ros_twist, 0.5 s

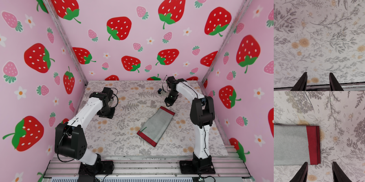R 424 -196 83, 5 4 -100, 80 -60 1, 41. L 280 248 141, 10 2 -100, -17 -99 -3, 38. Camera -127 52 896, 64 0 -77, 0 -100 -1

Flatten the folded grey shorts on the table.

right_twist: {linear: {x: 0.001, y: 0.000, z: 0.000}, angular: {x: 0.01, y: 0.00, z: 0.00}}
right_gripper: {position: 0.042}
left_twist: {linear: {x: 0.002, y: 0.001, z: 0.000}, angular: {x: 0.01, y: 0.00, z: 0.00}}
left_gripper: {position: 0.038}
